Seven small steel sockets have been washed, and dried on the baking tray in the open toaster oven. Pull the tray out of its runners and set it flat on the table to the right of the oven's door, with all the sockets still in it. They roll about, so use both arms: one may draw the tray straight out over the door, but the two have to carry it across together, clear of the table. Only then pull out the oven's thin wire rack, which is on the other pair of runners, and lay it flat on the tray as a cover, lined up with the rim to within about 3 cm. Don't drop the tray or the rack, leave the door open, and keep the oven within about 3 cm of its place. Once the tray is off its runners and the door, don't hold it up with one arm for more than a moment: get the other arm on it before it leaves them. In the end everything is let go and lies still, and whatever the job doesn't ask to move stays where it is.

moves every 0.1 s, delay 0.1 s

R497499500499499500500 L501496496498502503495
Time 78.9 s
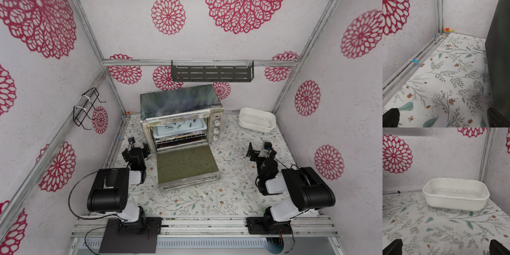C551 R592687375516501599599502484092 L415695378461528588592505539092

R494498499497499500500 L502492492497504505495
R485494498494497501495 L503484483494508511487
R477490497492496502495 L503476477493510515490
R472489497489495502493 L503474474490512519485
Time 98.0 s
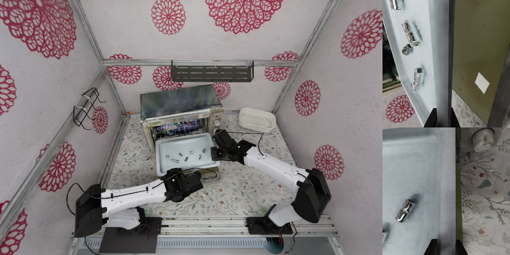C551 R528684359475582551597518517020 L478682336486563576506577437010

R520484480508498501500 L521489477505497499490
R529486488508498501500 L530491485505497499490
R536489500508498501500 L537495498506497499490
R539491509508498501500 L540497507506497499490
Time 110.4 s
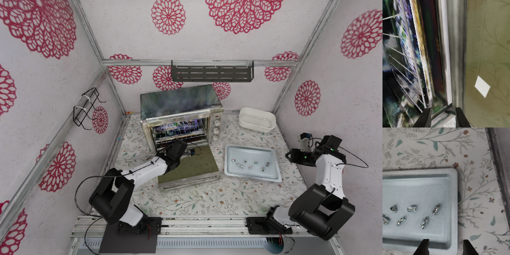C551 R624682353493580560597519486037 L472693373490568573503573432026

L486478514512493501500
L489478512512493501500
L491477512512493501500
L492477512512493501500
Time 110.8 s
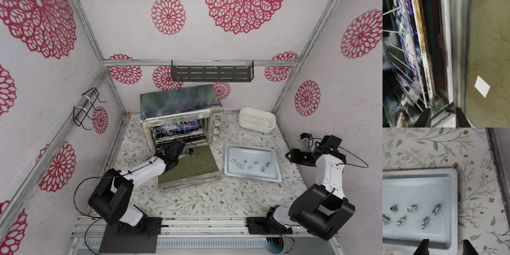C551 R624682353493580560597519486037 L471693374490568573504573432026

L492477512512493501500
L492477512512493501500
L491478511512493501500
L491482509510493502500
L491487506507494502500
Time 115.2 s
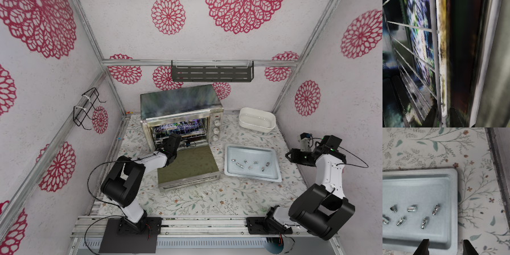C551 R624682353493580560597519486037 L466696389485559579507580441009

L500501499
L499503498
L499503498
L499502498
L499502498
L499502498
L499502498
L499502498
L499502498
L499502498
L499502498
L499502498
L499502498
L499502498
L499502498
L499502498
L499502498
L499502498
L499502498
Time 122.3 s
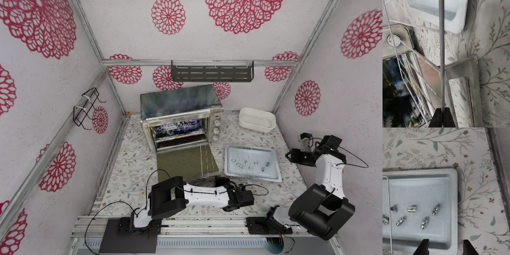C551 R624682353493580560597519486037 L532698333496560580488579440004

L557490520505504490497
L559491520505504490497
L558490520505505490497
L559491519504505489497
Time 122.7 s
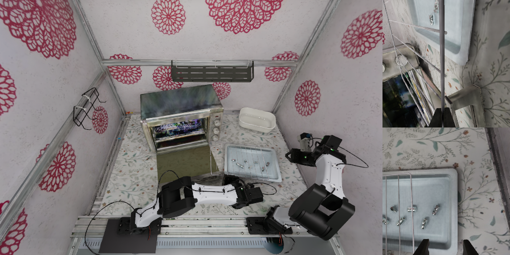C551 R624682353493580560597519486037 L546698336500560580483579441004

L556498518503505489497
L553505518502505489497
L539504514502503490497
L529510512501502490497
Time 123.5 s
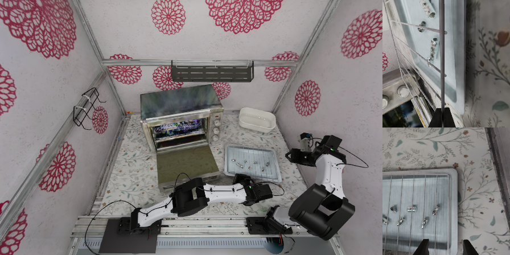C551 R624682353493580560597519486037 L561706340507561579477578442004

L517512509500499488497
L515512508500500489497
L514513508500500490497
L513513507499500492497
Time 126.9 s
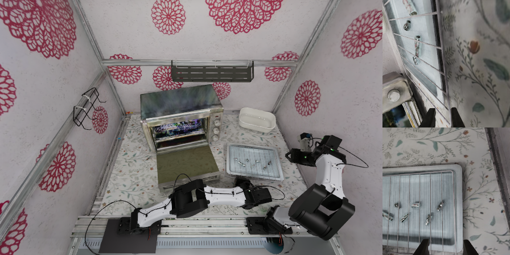C551 R624682353493580560597519486037 L561708336511564576479577439017

L499465495503498494500
L501470496503498494500
L503470496504499493500
L504469497504499492500
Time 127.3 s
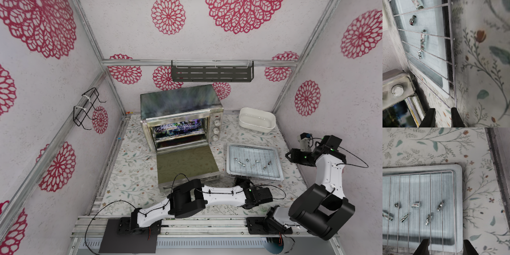C551 R624682353493580560597519486037 L560705335509564576479576439017

L505469497504499492500
L504472497503499493500
L503480499503499495500
L502491500502499497500
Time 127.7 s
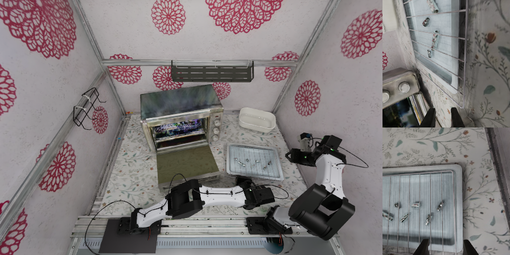C551 R624682353493580560597519486037 L561699334512562578483578440017

hold
L500503501
L500503500
L500503500
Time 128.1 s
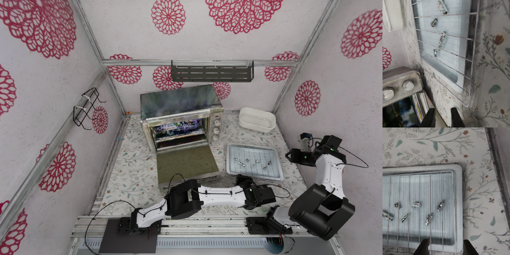C551 R624682353493580560597519486037 L561697334513560579486580441017

L500503500
L500503500
L500503500
L500503500
L500503500
L500503500
L500503500
L499503500
L499503500
L499503500
hold
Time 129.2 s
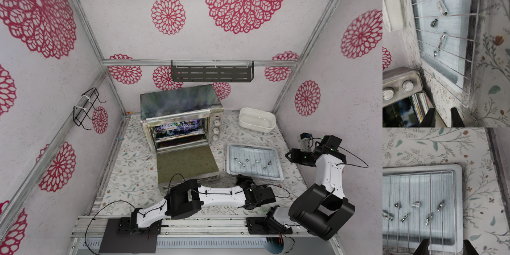C551 R624682353493580560597519486037 L561697334513560579486580441017

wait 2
L500509500499500501494
L500517500499500501494
L500531500499501501485
L501544500499501501488
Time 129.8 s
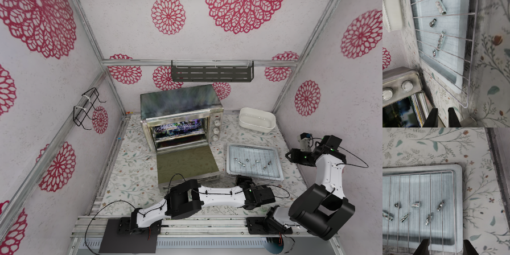C551 R624682353493580560597519486037 L561699334513560579486580441006

L502539500
L504535501
L505531501
L507526503
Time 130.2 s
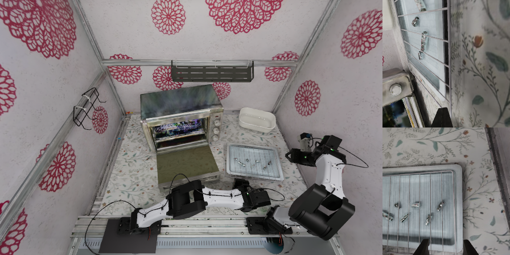C551 R624682353493580560597519486037 L560708334513560579485580441000

L508524505
L510519507
L512513510
L514507513
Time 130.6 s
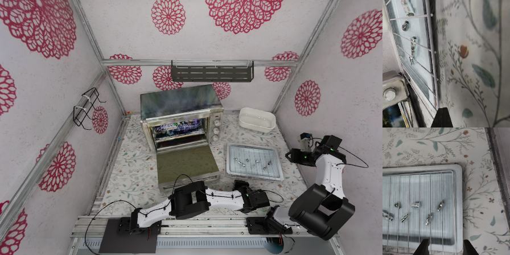C551 R624682353493580560597519486037 L562713334514560579485580442000

L513506515
L511508514
L509511512498500503500
L504513508498500504500
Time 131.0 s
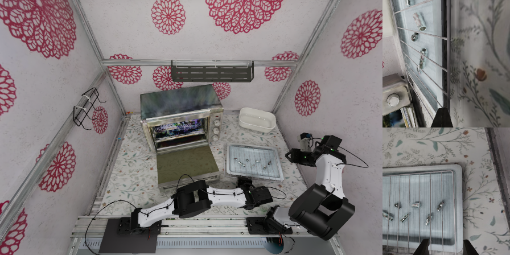C551 R624682353493580560597519486037 L567711338515559579487581443000

L501513505498500504500
L495511499498500504500
L493509494498500504500
L490500490498500503500
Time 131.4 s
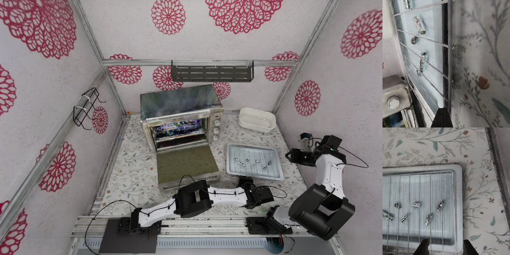C551 R624682353493580560597519486037 L567712338515559579487581443000

L487490487498500503500
L485475486
L486463486
L490461489
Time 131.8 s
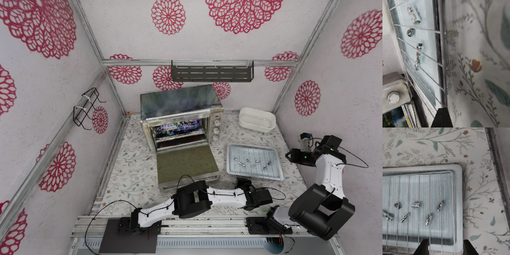C551 R624682353493580560597519486037 L564710336512560579484580442000

L492464492
L494477495
L496487496
L498491497
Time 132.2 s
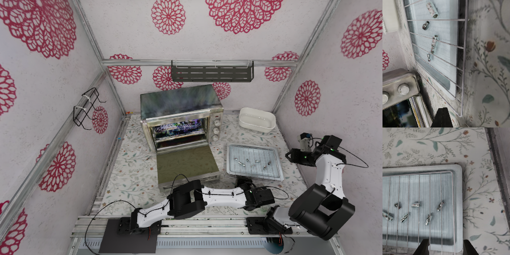C551 R624682353493580560597519486037 L562702334512560579484580442000

L499491497
L500491497
L501490497
L501490498
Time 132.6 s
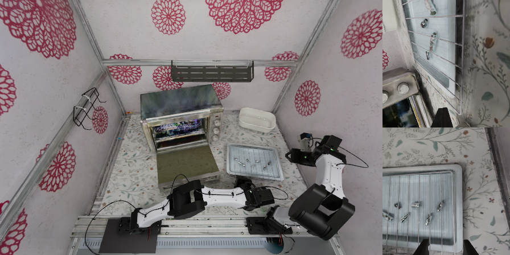C551 R624682353493580560597519486037 L561703334512560579483580442000

L502491498
L502492499
L502496500
L502499500
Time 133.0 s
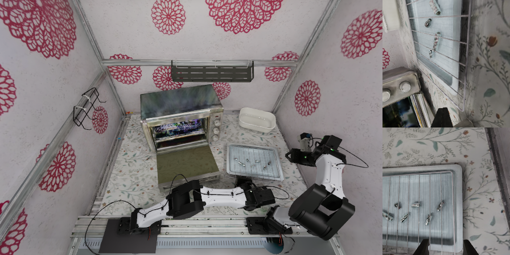C551 R624682353493580560597519486037 L561700334512560579485580442000

L501502500
L501502500
L500503500
L500503500
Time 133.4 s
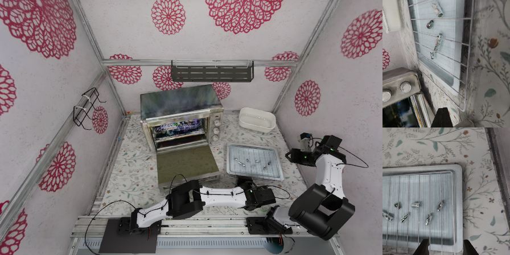C551 R624682353493580560597519486037 L562699334513560579485580441000

L500503500
L500503500
L500503500
L500503500
L500503500
L500503500
L500503500
L500502500
L500502500
L500502500
L499503500
L499503500
L500507500501500500514
L501512500502499500507
L502523500504498499511
L503533501506497498506
L500531502506497500506
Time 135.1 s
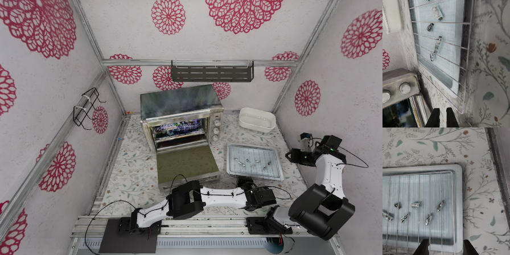C551 R624682353493580560597519486037 L563701333514560579487580442011

L499529505506497500507
L500522508506497498506
L500517509506497498500
L499516511505497499500
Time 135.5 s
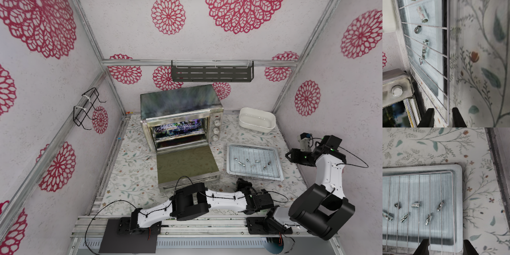C551 R624682353493580560597519486037 L563708333513558581488582444020

L498515513504498500500
L498513513503498500500
L497512514503499501500
L495513516503498502500
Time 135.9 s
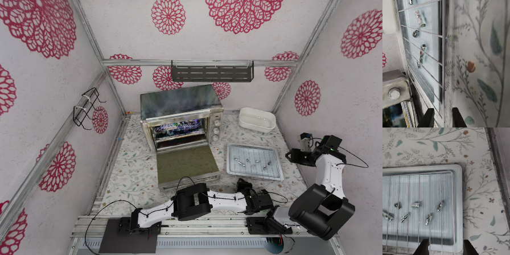C551 R624682353493580560597519486037 L565711334515556582491583445020

L494514518503498503500
L494515517503498504500
L494514515503499504500
L494511512502499503500
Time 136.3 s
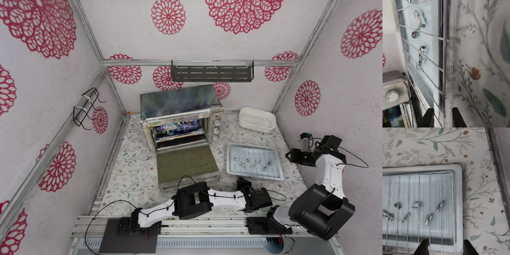C551 R624682353493580560597519486037 L565712336515555582491583445020

L495507510502499502500
L494507509502499502500
L493508509502499503500
L493508508502499503500
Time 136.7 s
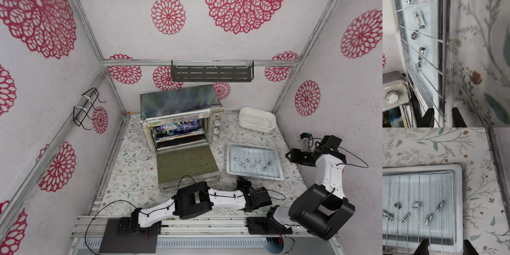C551 R624682353493580560597519486037 L566713337515555582491583446020

L494506508502499503492
L496504505502499502492
L498503502501499501495
L499502500
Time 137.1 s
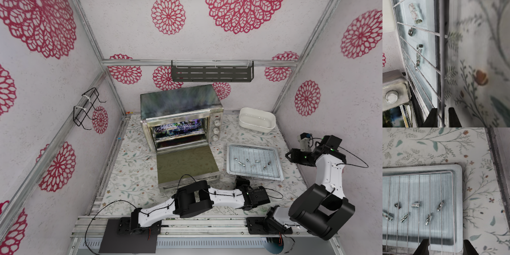C551 R624682353493580560597519486037 L564714339513554583490584447012

hold
hold
L500499499500500500488
L500499499500500500488
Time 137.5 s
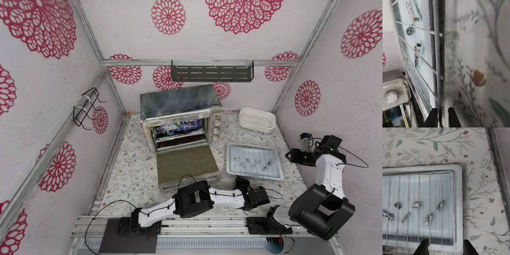C551 R624682353493580560597519486037 L564715339513554583489584447008

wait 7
L500497499
L501494499500500499497
L501490501501500498497
L502485502
L506484506501501498497
L510483510501502498497
L513483514501503498497
L514485517501503497497
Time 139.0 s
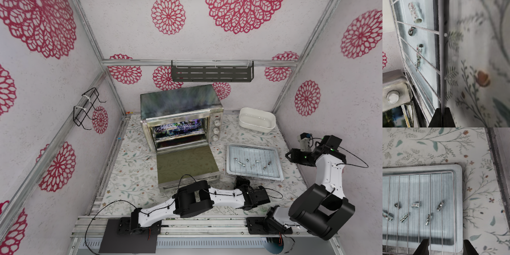C551 R624682353493580560597519486037 L565714340513554583488584447003

L514487517502502496497
L513489514502501495497
L513492510501501495497
L512495508500501496497
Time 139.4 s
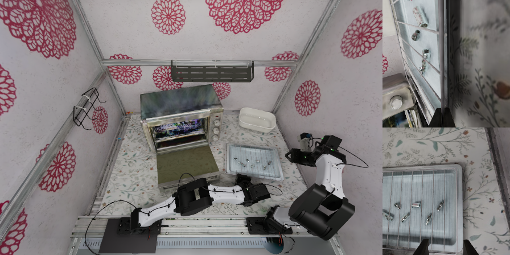C551 R624682353493580560597519486037 L566713343514555582485583447003

L511498508500501496497
L509500508499500497497
L506501507
L505500507
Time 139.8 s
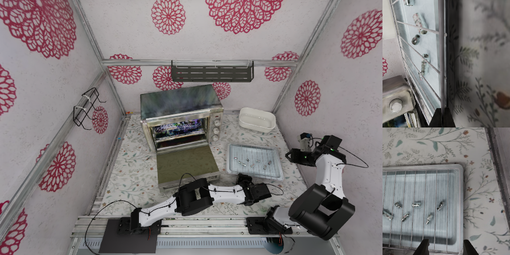C551 R624682353493580560597519486037 L568713343515556582486583446003

L503500506
L503500506
L503500506
L503499506
L502499506
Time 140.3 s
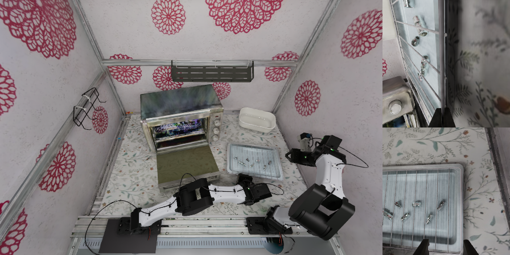C551 R624682353493580560597519486037 L568714344515556581486583446003

L502499504
L501499503
L501499502
L501499501
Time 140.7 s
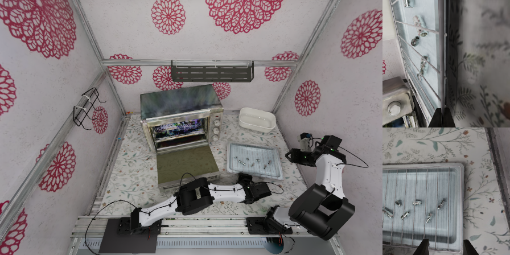C551 R624682353493580560597519486037 L569714345515556581487583445003

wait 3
L501499500500500499523
L501499500500500499523
L501500499500500500517
hold
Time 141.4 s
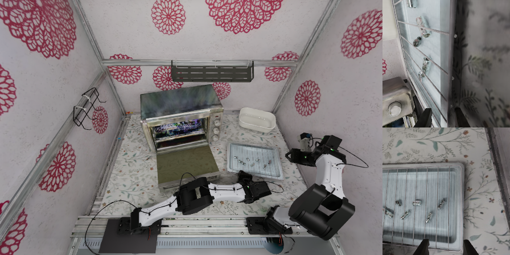C551 R624682353493580560597519486037 L569713346516556582488583446025

L500501497
L500500497
L499497493
L499496488
